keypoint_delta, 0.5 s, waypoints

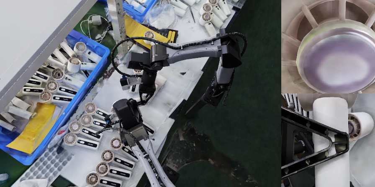R 11 857 235, -20 67 -72, -2 73 68, 30. L -38 866 222, 0 74 67, -33 -63 70, 39. Camera 1015, 0 95 30, 100 0 0

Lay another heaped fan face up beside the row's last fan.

R501496500500475478497517514 L497503501510517482492483520
